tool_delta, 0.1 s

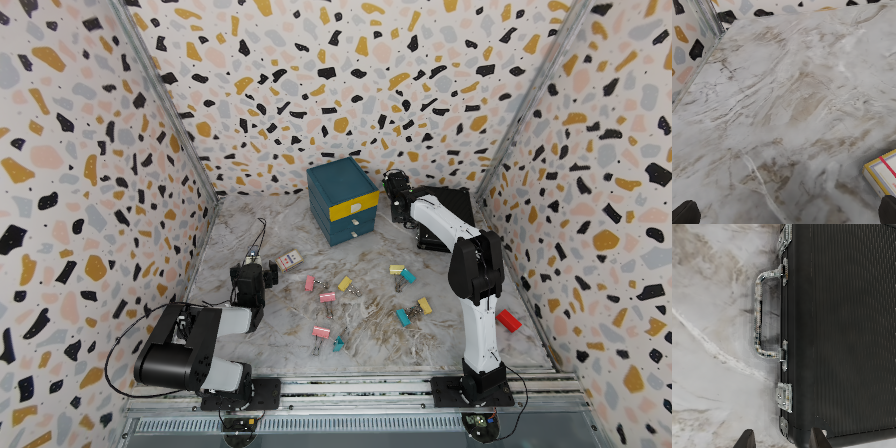R 257 724 641, 39 76 53, 92 -36 -16, 26. L -268 783 475, -24 40 88, 97 16 19, 89. Camera 877, 0 77 64, 100 1 0

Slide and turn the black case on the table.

R511479582499498501500
